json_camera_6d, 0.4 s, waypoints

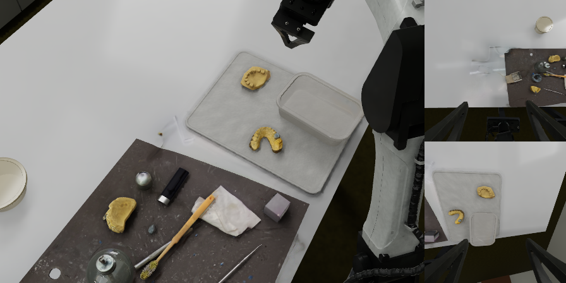R 157 -208 801, -2 33 94, 51 -81 29, 93. L -232 314 350, -41 26 88, 50 -74 45, 94. Camera 776, 0 -53 -85
{"right": {"position": [0.157, -0.208, 0.801], "rotation": [-0.860, -0.486, 0.156, 0.510, -0.809, 0.291], "gripper": 0.093}, "left": {"position": [-0.232, 0.314, 0.350], "rotation": [-0.761, -0.627, -0.169, 0.505, -0.735, 0.453], "gripper": 0.094}}

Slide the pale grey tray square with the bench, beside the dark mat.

{"right": {"position": [0.161, -0.200, 0.775], "rotation": [-0.856, -0.500, 0.133, 0.515, -0.800, 0.308], "gripper": 0.094}, "left": {"position": [-0.232, 0.314, 0.350], "rotation": [-0.761, -0.627, -0.169, 0.505, -0.735, 0.453], "gripper": 0.094}}
